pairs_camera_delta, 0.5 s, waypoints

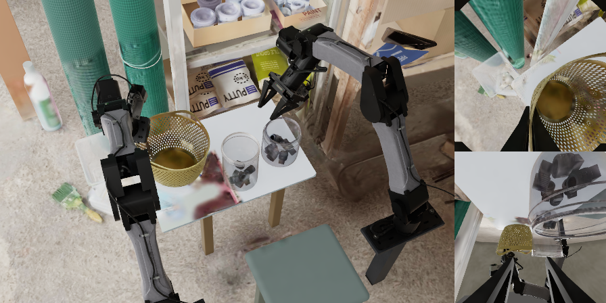R 112 -114 1437, -58 74 34, 57 67 -48, 50. L -235 -52 1426, 20 11 97, 96 16 -21, 4. Camera 1566, 0 -60 -80

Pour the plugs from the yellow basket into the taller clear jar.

R: position x=+2 y=+2 z=-5 rotation rx=-1.1 ry=+0.0 rz=-0.3 grip=+1 | L: position x=+4 y=+7 z=+4 rotation rx=-1.5 ry=+1.2 rz=-1.2 grip=-4
